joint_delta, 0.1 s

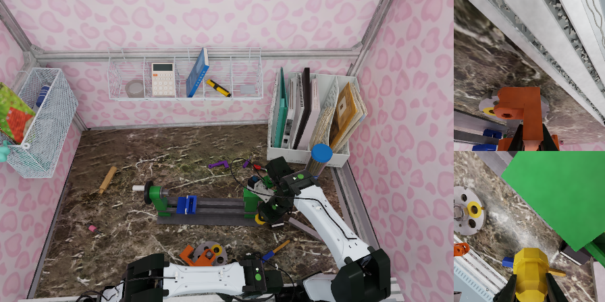R joints 18 79 69 -72 -15 -18, 225 -183 155, 2 29 -96, 61 -76 -22, 28. L joints -87 124 101 -84 -16 41, 62 -40 69, 25 30 -92, -76 65 1, 14. Camera -88 -45 979, 57 -3 -82, -5 -100 0

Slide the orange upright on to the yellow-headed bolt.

R500500500500500500472 L500501486518497501486
